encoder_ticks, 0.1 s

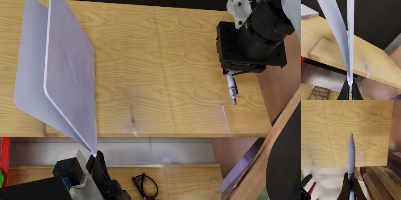R joints -12 114 102 -67 -2 -10, 416 -316 131, 18 -1 -98, -5 -100 0, 9. L joints -66 140 49 79 -62 -39, 308 -106 21, 99 -7 -9, -2 -87 49, 6. Camera -8 -17 683, 53 -23 -81, -11 -97 21
1906,3347,3204,1286,2024,1940,9,1293,3636,2609,2951,1345,1607,6

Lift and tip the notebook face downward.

1906,3347,3204,1286,2024,1940,3,1293,3611,2608,2933,1334,1593,0
